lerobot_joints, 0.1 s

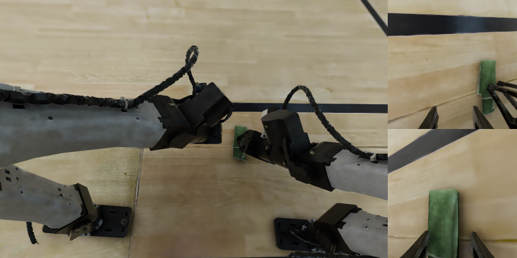R joints 36 74 20 1 4 47, 239 -122 24, 53 30 -79, -10 -91 -41, 50. L joints -54 88 49 -17 -10 -51, 239 -3 78, 45 -34 -83, -9 -94 33, 41. Camera -25 42 562, 48 -1 -88, 6 -100 4
{"right_j1.pos": 35.9, "right_j2.pos": 73.8, "right_j3.pos": 19.9, "right_j4.pos": 1.0, "right_j5.pos": 4.3, "right_j6.pos": 47.2, "right_grip.pos": 53, "left_j1.pos": -54.5, "left_j2.pos": 88.3, "left_j3.pos": 48.7, "left_j4.pos": -17.5, "left_j5.pos": -10.0, "left_j6.pos": -51.2, "left_grip.pos": 44}

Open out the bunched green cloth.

{"right_j1.pos": 35.9, "right_j2.pos": 73.8, "right_j3.pos": 19.9, "right_j4.pos": 1.2, "right_j5.pos": 4.2, "right_j6.pos": 47.2, "right_grip.pos": 54, "left_j1.pos": -54.5, "left_j2.pos": 88.3, "left_j3.pos": 48.7, "left_j4.pos": -17.5, "left_j5.pos": -9.9, "left_j6.pos": -51.2, "left_grip.pos": 43}
